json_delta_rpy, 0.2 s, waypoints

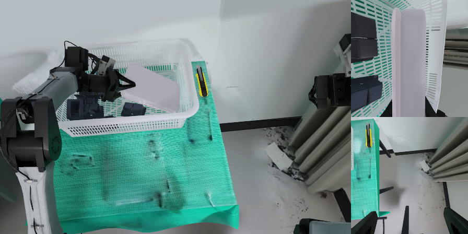R 276 -357 332, 51 -2 -86, -2 -100 1, 92. L 516 137 123, 23 -86 -46, 0 -48 88, 29. Camera -86 29 815, 56 -4 -83, -7 -100 0

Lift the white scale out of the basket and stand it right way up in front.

{"right": {"position": {"x": 0.0, "y": 0.0, "z": 0.1}}, "left": {"position": {"x": 5.6, "y": 35.6, "z": 56.3}, "rotation": {"roll": 0.1, "pitch": -2.1, "yaw": 0.0}, "grip": 0.06}}
